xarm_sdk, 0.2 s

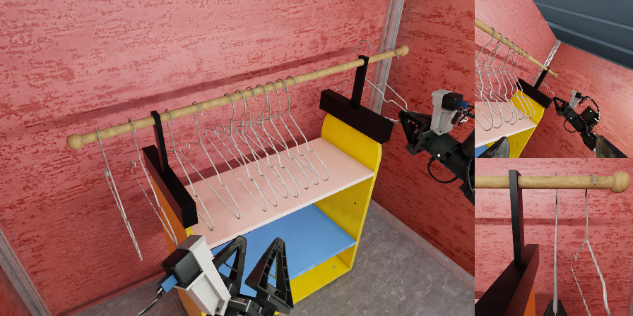R 464 -328 549, 97 3 25, 3 -100 2, 2. L 269 188 587, 56 -74 37, -79 -35 50, 70. Camera -2 351 952, 73 -37 -57, -47 -88 -3
right.set_servo_cartesian([464.1, -328.0, 548.6, 3.9, -75.4, 177.8])
right.set_gripper_position(18)
left.set_servo_cartesian([268.8, 187.7, 586.6, 53.4, -51.4, 67.2])
left.set_gripper_position(634)

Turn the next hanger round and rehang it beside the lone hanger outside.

right.set_servo_cartesian([451.8, -328.0, 560.4, 3.9, -69.2, 177.8])
right.set_gripper_position(0)
left.set_servo_cartesian([268.8, 187.8, 586.7, 53.3, -51.4, 67.3])
left.set_gripper_position(639)
